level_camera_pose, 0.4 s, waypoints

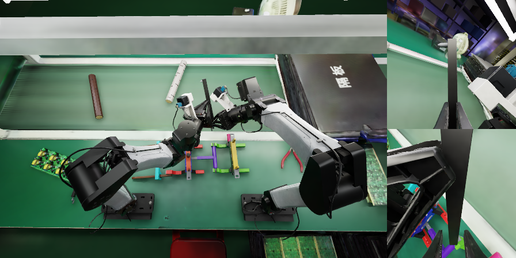R 73 638 293, -67 74 9, 61 48 62, 28. L 41 584 345, 42 8 90, 75 -58 -31, 11. Camera 773, -1 92 38, 100 2 0
R518659323433574509561548562028 L510646336542508590575442469011

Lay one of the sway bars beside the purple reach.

R518659324433574510562547563028 L510646336543508590575442469000
